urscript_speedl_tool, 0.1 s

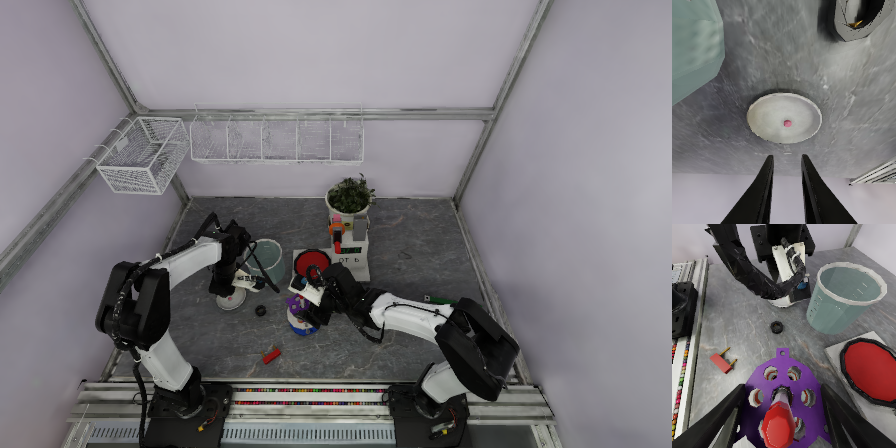R -91 769 355, -78 59 23, 29 0 96, 75. L -341 821 423, -27 96 1, 0 0 -100, 26. Camera 886, 0 77 64, 100 0 0

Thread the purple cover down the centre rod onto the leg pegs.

speedl(in_tool([0.000, 0.000, 0.000, 0.00, 0.00, 0.00]), a=5) # right
rq_move(161) # right
speedl(in_tool([0.000, 0.000, 0.000, 0.00, 0.00, 0.00]), a=5) # left
rq_move(184) # left
